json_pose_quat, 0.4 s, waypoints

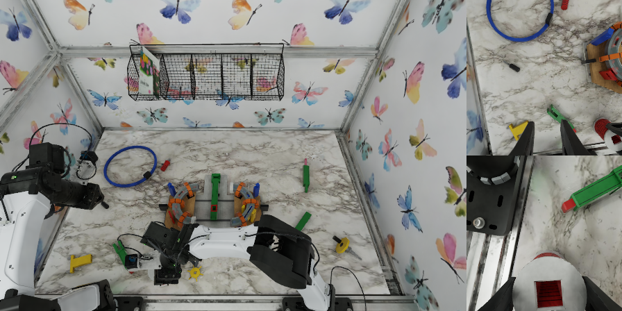R 99 162 61, -10 49 -87, 98 18 -1, 69. L 249 336 234, 41 -7 -91, -17 -99 0, 29. Camera -122 -60 883, 63 0 -78, 0 -100 0
{"right": {"position": [0.099, 0.162, 0.061], "rotation": [0.201, -0.619, -0.741, -0.164], "gripper": 0.069}, "left": {"position": [0.249, 0.336, 0.234], "rotation": [0.019, 0.974, -0.082, 0.211], "gripper": 0.029}}

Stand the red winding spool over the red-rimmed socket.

{"right": {"gripper": 0.025}}
